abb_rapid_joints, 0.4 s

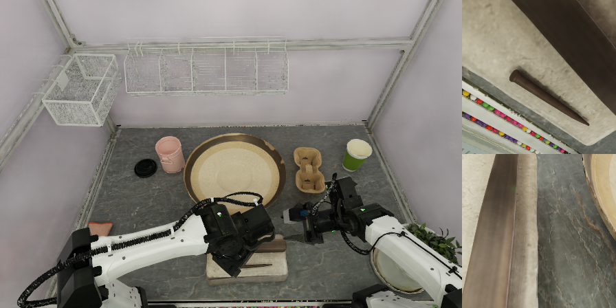R joints 17 66 39 -32 -49 -65, 205 -110 149, 10 82 -57, 98 0 18, 57. L joints -68 86 72 -64 0 -116, 118 21 155, 7 -19 -98, 74 -64 18, 47. Camera -115 37 877, 63 1 -78, -1 -100 -2
T_ROB_R: MoveAbsJ [16.9,65.7,38.7,-32.1,-48.5,-64.6], vmax, fine, tool0;
T_ROB_R: g_MoveTo 57.0;
T_ROB_L: MoveAbsJ [-67.6,85.9,72.3,-64.0,-0.1,-116.1], vmax, fine, tool0;
T_ROB_L: g_MoveTo 46.9;

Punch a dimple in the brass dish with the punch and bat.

T_ROB_R: MoveAbsJ [33.9,68.7,36.3,-21.5,-37.5,-45.0], vmax, fine, tool0;
T_ROB_R: g_MoveTo 56.9;
T_ROB_L: MoveAbsJ [-70.8,84.4,70.9,-64.1,0.0,-115.9], vmax, fine, tool0;
T_ROB_L: g_MoveTo 50.5;
